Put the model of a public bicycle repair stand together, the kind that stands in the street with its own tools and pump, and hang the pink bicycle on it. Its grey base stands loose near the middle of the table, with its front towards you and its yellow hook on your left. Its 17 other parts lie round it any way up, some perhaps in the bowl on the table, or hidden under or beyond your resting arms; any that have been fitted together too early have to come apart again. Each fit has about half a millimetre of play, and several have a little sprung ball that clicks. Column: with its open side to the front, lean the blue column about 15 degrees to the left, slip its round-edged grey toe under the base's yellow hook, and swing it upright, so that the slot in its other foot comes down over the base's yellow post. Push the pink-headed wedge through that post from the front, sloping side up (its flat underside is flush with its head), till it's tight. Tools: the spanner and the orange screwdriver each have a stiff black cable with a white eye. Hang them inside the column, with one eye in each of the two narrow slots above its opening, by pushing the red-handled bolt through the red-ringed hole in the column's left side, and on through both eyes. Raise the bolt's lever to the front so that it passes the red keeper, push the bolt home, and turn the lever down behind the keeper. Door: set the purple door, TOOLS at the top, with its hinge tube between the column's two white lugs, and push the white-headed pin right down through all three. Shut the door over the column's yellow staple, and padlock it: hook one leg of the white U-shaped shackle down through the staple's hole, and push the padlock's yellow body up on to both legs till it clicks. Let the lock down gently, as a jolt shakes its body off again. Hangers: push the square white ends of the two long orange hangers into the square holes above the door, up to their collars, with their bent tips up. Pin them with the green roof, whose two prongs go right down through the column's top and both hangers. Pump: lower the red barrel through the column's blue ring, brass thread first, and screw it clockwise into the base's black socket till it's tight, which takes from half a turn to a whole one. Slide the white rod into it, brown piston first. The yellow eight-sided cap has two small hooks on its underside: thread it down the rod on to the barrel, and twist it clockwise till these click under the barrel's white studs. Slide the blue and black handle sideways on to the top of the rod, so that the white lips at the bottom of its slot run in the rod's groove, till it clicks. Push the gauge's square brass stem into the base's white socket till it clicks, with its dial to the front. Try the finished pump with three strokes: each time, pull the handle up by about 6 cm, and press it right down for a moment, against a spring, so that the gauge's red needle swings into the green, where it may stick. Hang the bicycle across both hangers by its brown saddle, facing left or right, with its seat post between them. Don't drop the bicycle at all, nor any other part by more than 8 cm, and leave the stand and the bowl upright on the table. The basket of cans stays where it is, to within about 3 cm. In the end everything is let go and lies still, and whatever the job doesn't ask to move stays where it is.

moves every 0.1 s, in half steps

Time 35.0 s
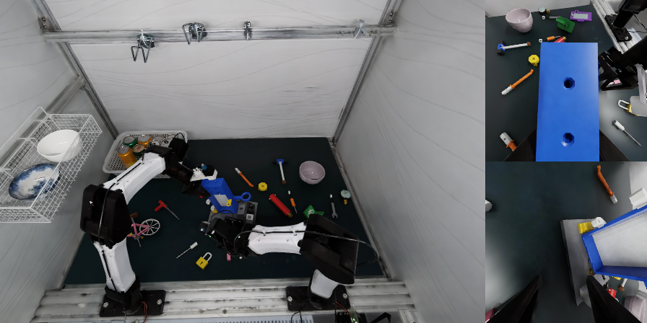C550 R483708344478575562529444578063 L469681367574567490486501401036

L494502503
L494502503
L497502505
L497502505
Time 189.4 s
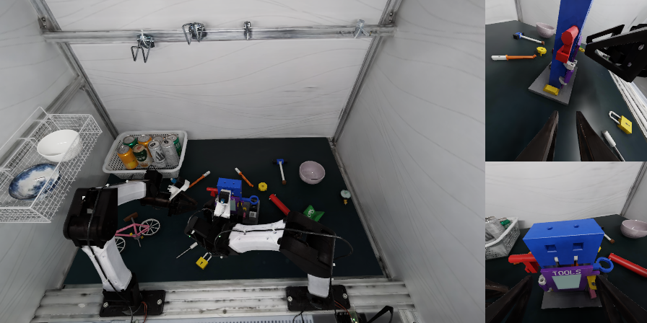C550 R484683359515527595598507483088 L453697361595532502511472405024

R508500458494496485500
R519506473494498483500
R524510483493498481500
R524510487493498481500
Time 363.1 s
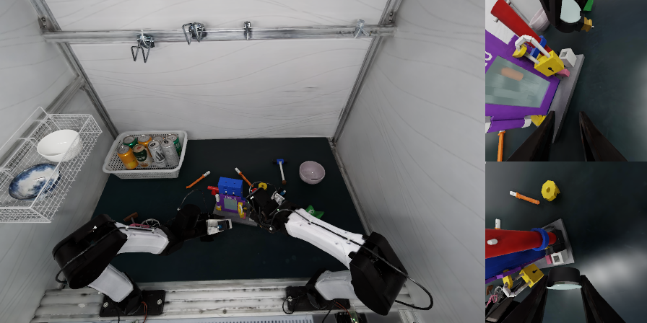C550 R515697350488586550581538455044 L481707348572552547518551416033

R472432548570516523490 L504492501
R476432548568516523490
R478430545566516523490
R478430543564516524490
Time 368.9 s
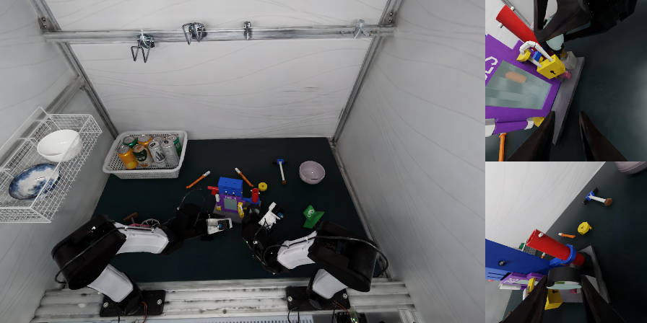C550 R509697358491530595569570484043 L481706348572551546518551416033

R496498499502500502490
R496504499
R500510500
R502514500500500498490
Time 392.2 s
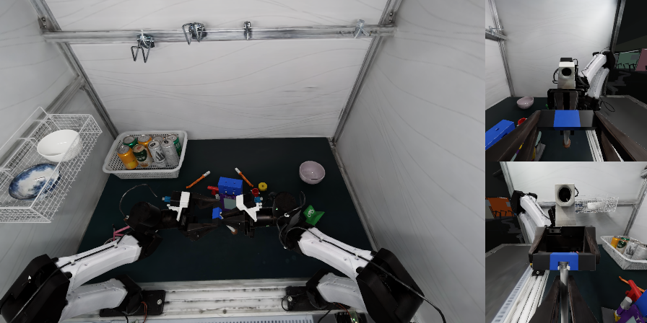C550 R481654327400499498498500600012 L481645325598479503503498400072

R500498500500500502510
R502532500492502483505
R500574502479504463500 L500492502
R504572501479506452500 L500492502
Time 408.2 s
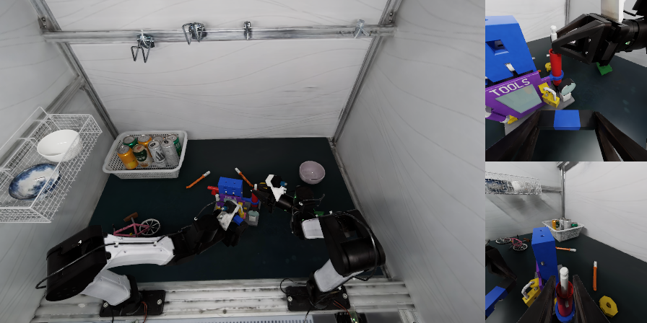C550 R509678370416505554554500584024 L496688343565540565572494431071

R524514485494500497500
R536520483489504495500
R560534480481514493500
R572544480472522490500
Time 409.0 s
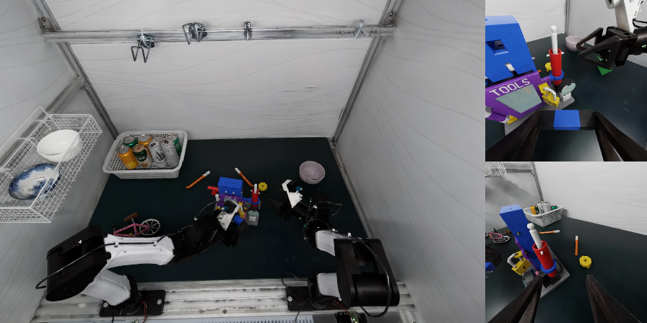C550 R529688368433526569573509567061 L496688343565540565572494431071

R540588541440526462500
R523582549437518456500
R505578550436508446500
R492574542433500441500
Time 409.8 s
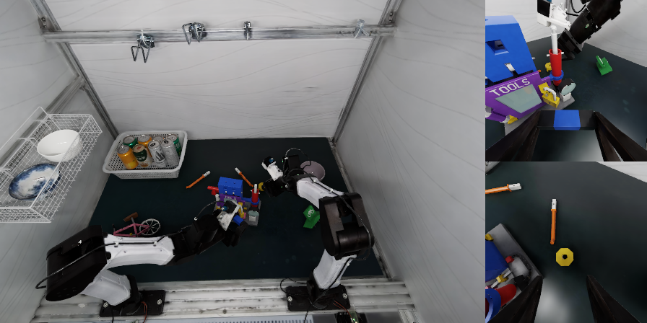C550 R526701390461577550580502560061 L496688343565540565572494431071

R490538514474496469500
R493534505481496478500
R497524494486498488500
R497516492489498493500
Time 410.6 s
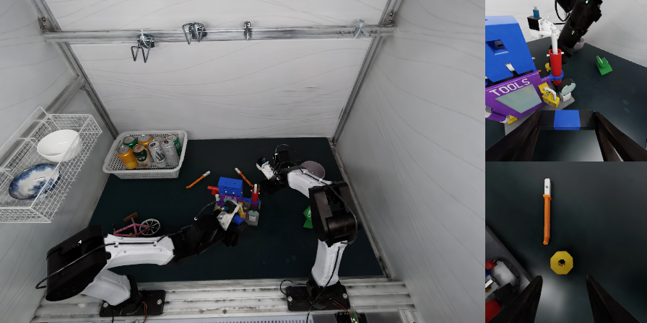C550 R525708393471586541580498560061 L496688343565540565572494431071

R495496495
R495496497
R495498497
hold
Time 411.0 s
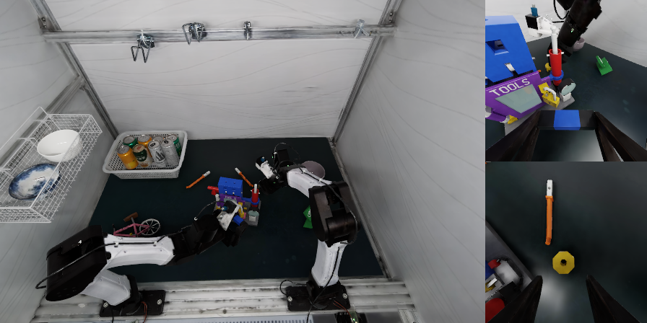C550 R524707393471587540579498561061 L496688343565540565572494431071

R500504498
R502504498
hold
hold
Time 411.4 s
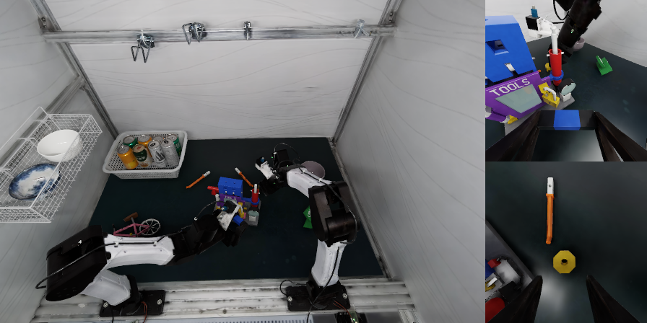C550 R524708392471587540579498561061 L496688343565540565572494431071

hold
R496506513502500502500
R489514524506502501500
R483530526504500501500
R479538527
R481530523502500502500
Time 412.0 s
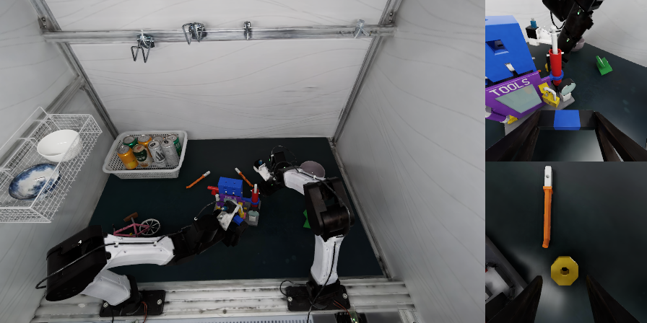C550 R523715394472588538578498562061 L496688343565540565572494431071

R485520522
R489506522505502503500
R493498519506502503500
R494494515506502503500
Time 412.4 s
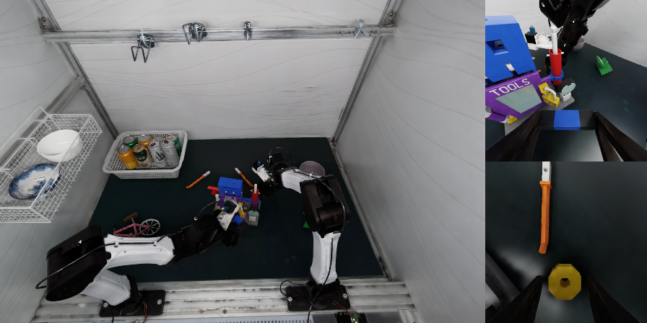C550 R522717395472588538578498563061 L496688343565540565572494431071

R494494513505502503500
R495494511
R495496509
R495496509
R495496509
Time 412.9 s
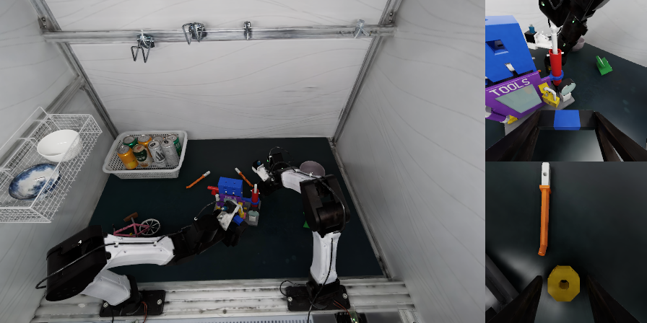C550 R521717396471588539578498562061 L496688343565540565572494431071

R497496506502502502495
R496498503502502502495
R498498500500500500491
R500500498500500500491
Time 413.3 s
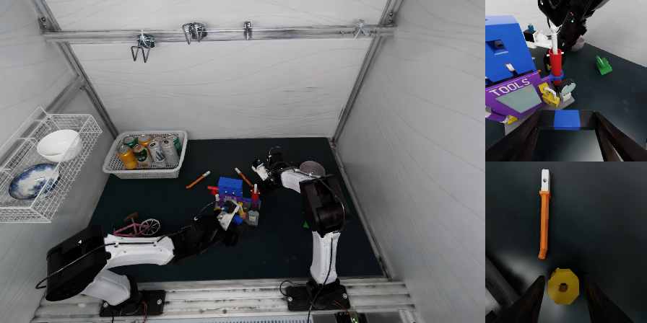C550 R521717397471587540579498562054 L496688343565540565572494431071

R502500498500500500491
R502500498500500500491
R502500498500500500491
R502500498500500500491
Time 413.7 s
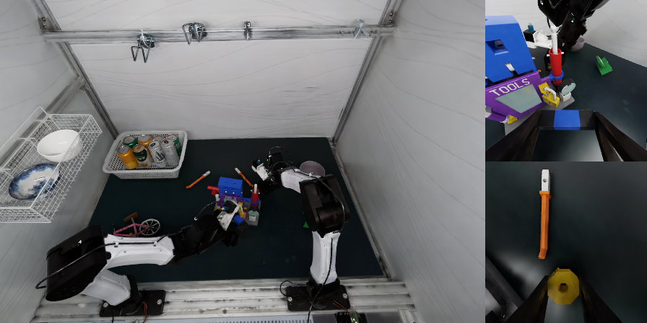C550 R521717397471587540579498562039 L496688343565540565572494431071

R502502498500500500491
R502500498500500500491
R502500498500500498495
R502502498500500500495
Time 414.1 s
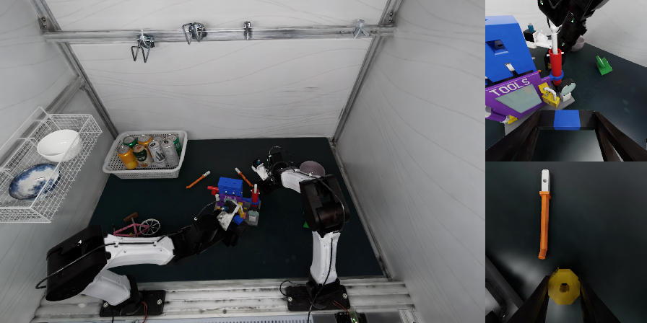C550 R521717397471587540579498562038 L496688343565540565572494431071

R502500498500500500495
R502502498498500500506
hold
hold
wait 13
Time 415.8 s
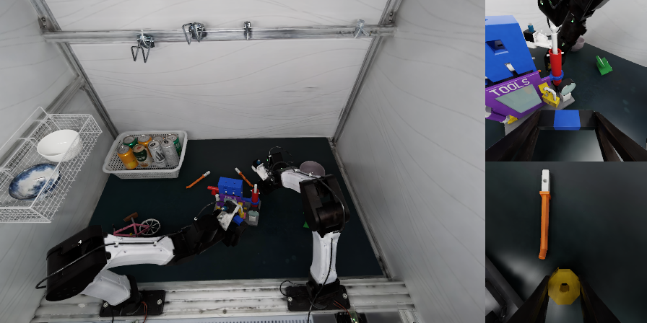C550 R521717397471587540579498562038 L496688342565540565572494431071

R501498490496500499500 L503474506505500495490
R504496483494498497500 L505446509513500488490
R507482479491496495500 L507416509521498477490
R511468474489496495500 L510390511530498468490
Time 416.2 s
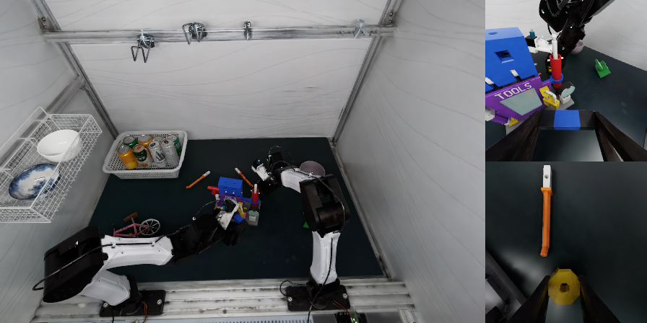C550 R521717395471589536578500562038 L497684343567535566572494431071

R511440466491490495500 L507404509532498467490
R509412464495484497500 L501434506530496472490
R506374467504474499500 L496480503520496483490
R506350467508470503500 L494504503513496492490
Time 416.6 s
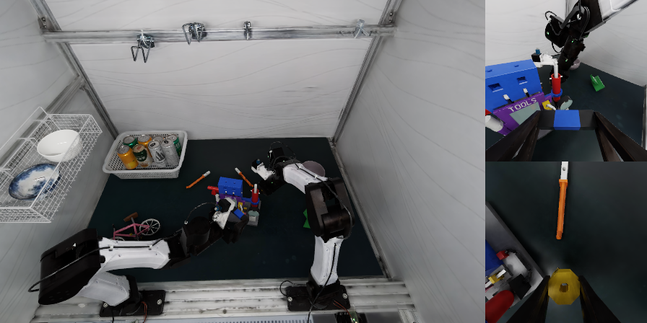C550 R522707388471591528573503568038 L497678343569520569571493430071

R505334461511466505500 L499506506509498495490
R504332453510464503500 L501500506508498497490
R491336449512462502500 L501492506506498497490
R480342444514460502500 L501488506506498497490
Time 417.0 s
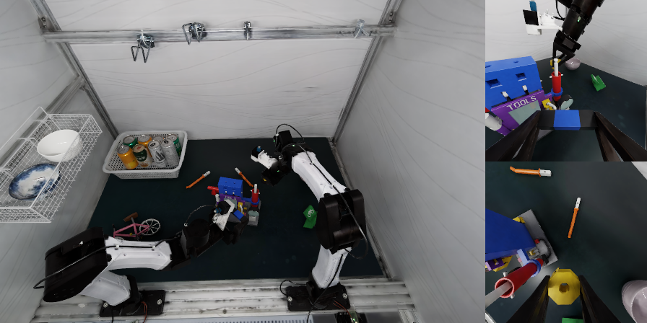C550 R521681384464589528561499579038 L497679343569519569571494430071

R468364444515464504500 L501490506506498497490
R458384445513468504500 L501490506
R450420442509474505500 L501494504
R448446447507480505500
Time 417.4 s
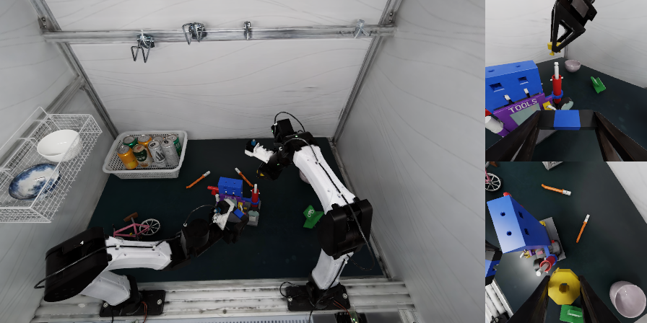C550 R515666377459588526549497587038 L497678343569516570572494431071

R459476453505486505500
R467490462505492505500
R480504470503496504500
R488508484
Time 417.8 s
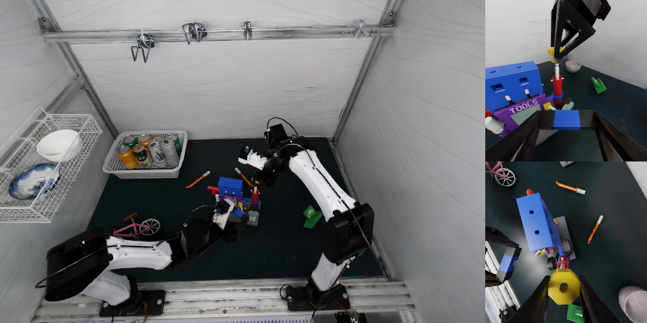C550 R511668370458589520544500590038 L497678343569516571572495431071

R491502495507500505500
R494496503509502505500
R493486507511500507500
R491482507511500507500
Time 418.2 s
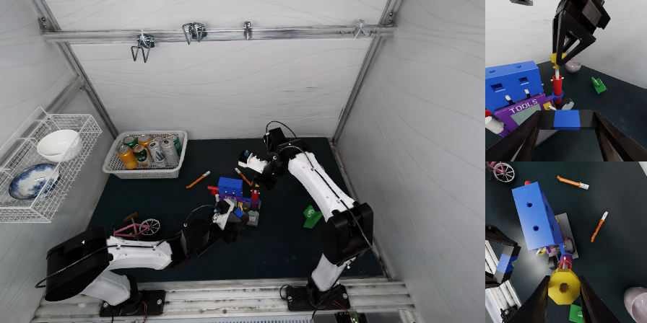C550 R511671369459589519544501590038 L497678343569516571572495431071

R493480505511500507500
R493480505511500507500
R493480505511500507500
R493480505511500507500
R493480505511500505500
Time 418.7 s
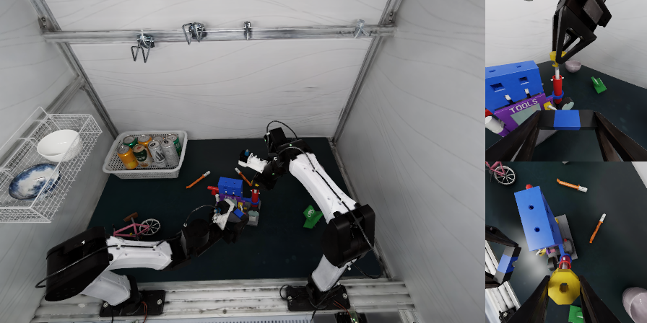C550 R511669369458588521544499590038 L497678343569516571572495431071

R493486505506500503500
R494496503
hold
hold
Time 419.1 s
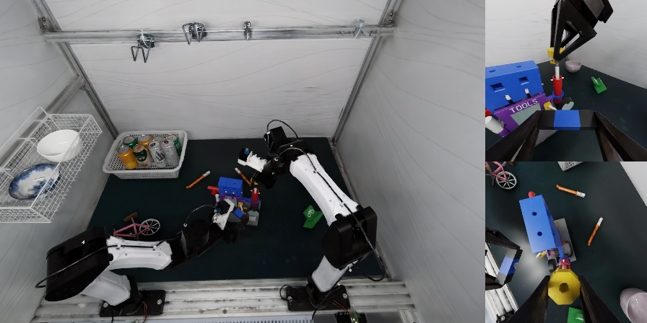C550 R510668370456587524544498590038 L497678343569516571572495431071

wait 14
R501506506502502502500
R500508512505504503500
R501516510505504503500
R503518508505504503500
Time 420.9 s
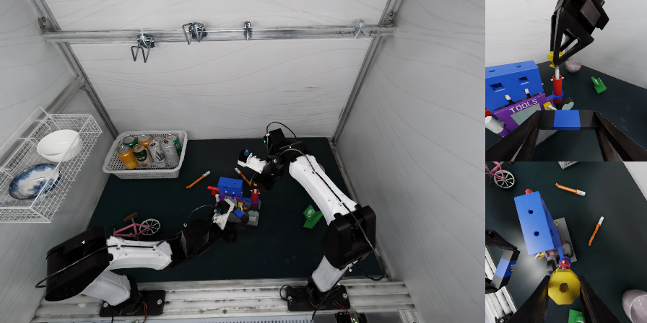C550 R510671370457587523545499589038 L497678343569516571572495431071

R503514506505504503500
R505508503505502503500
R503500504506502503500
R505496503506502503500
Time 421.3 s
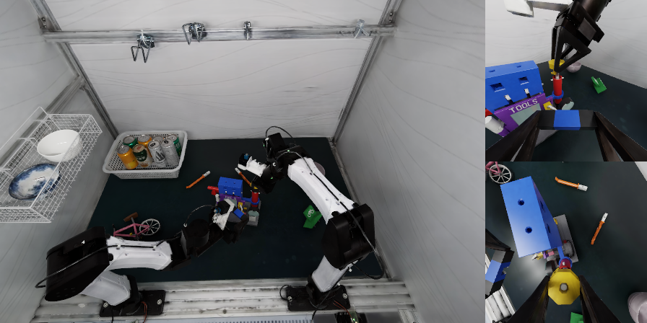C550 R510675369457588522545500589038 L497678343569516571572495431071

R503490504506502503500
R505486503506502503500
R505484503506502503500
R505484503506502503500
R504484501506502503500
R502484502506502503500
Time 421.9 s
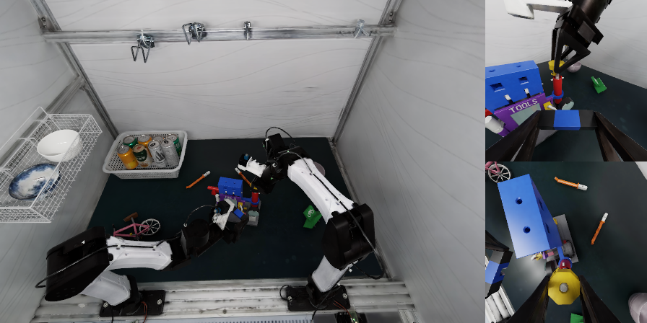C550 R510675370457587522545500589038 L497678343569516571572495431071

R502486502506500503500
R502488502
R502494502
R500500500
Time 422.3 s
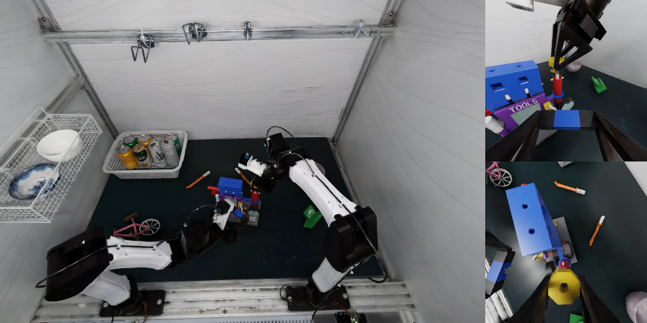C550 R510673370456586525546498589038 L497678343569516571572495431071

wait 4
R501502504
R499502506502500502500
R497510505
R494518503
R496522499
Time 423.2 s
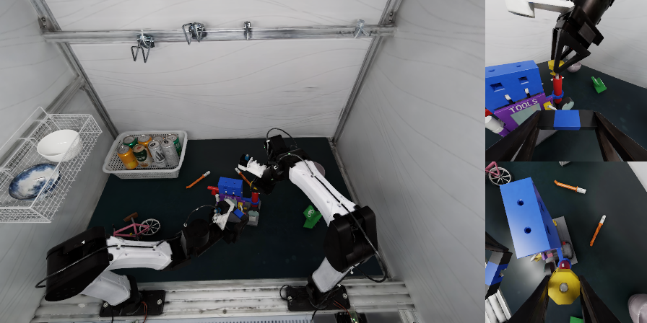C550 R510676370456586524545498589038 L497678343569516571572495431071

R495520497
R495514497502498500500
R496506499
hold
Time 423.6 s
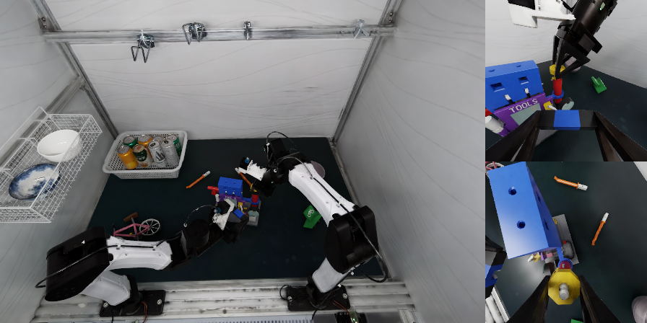C550 R510678369456586524545498589038 L497678343569516571572495431071

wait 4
R500500500
R498502500
R500504500
R500508498
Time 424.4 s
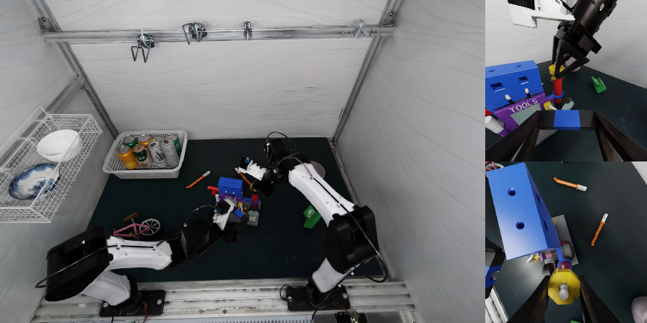C550 R510679370455586525545498589038 L497678343569516571572495431071

R502506502
R503504506500502500500
R501502504
R496504501
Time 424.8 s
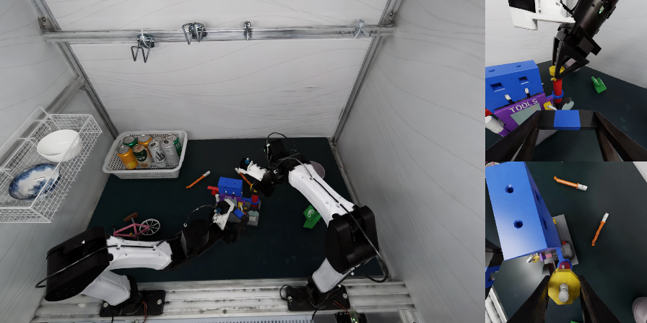C550 R510679370455586525545498589038 L497678343569516571572495431071

R500504500
R504504499
R504502501
R506502503
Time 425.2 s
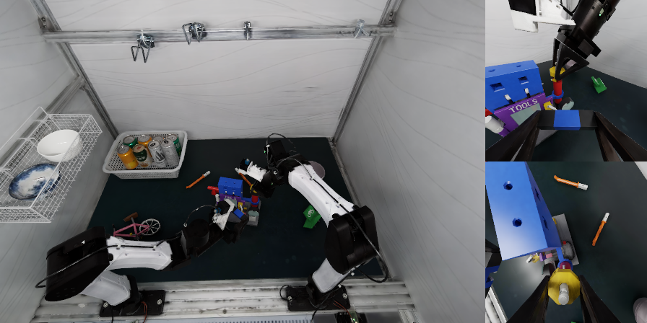C550 R510680369455586525545498589038 L497678343569516571572495431071

R502504502
R498504500
hold
hold
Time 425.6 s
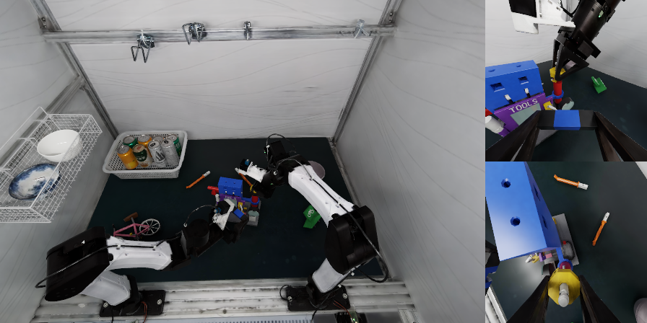C550 R510680369455586525545498589038 L497678343569516571572495431071

hold
hold
hold
R498502502
R499502504502500500500
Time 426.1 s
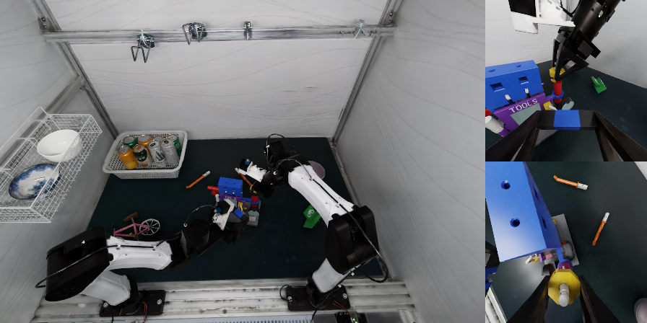C550 R509680369455586525546498589038 L497678343569516571572495431071

R499508504
R500514502500500498500
R500514500
R500514500
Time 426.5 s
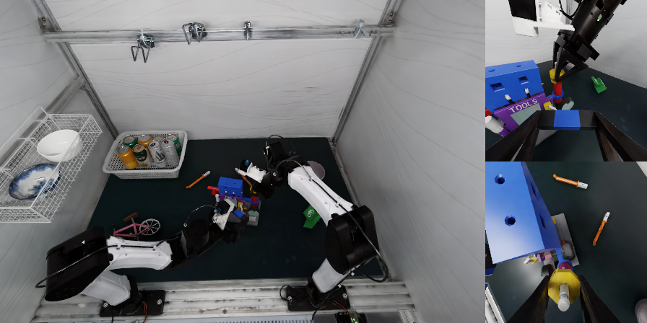C550 R509681369455586525546498589038 L497678343569516571572495431071

R500510500
R500508500
R500504500
R500504500
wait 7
R503502506498510500500
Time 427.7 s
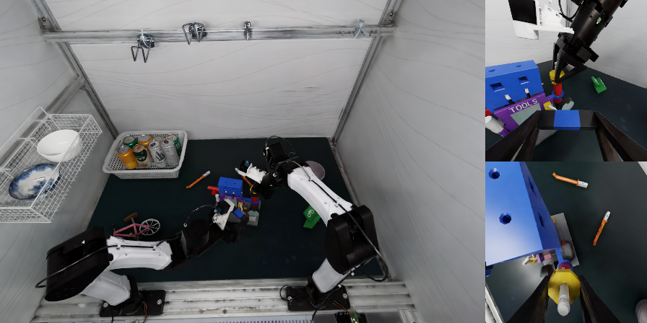C550 R509682369456586525546497589038 L497678343569516571572495431071

R506502511498520500500
R506502511500530500500
R508502511500536498500
R508502511500540498500
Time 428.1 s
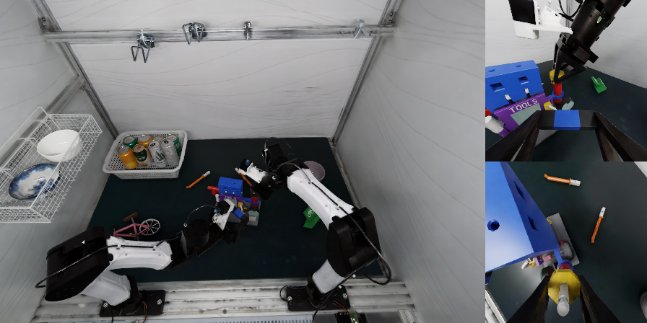C550 R510682370459586530556498583038 L497678343569516571572495431071

R510502511500542498500
R510502511500544500500
R512502511500546500500
R511502509500548500500
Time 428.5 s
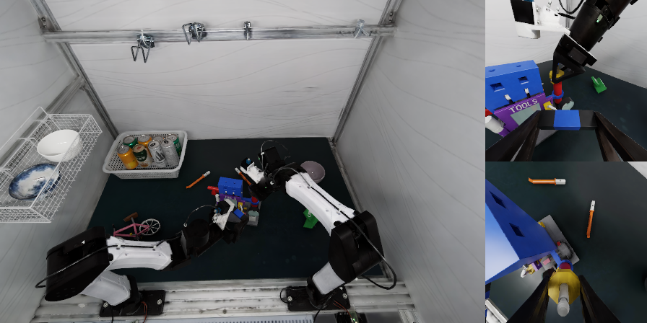C550 R510682370466586537571498570038 L497678343569516571572495431071

R513502508500548500500
R513502508500548500500
R513502508500548500500
R513502506500546500500
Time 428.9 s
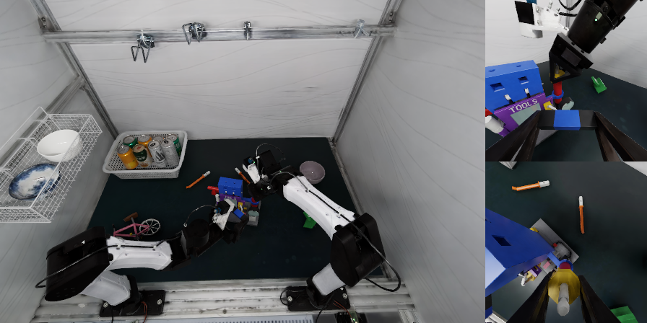C550 R510682370474587543584498554038 L497678343569516571572495431071

R513502506500546500500
R511502505500540500500
R506502501500536500500
R504502501500528500500
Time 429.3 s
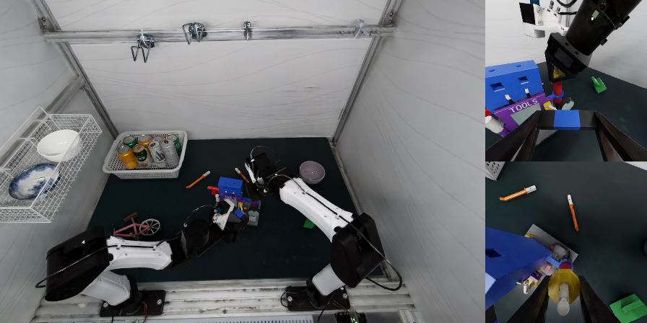C550 R511682370482586547592498539038 L497678343569516571572495431071

R502502502500520500500
R502502502498514500500
R500502502498510500500
R500502502498508500500
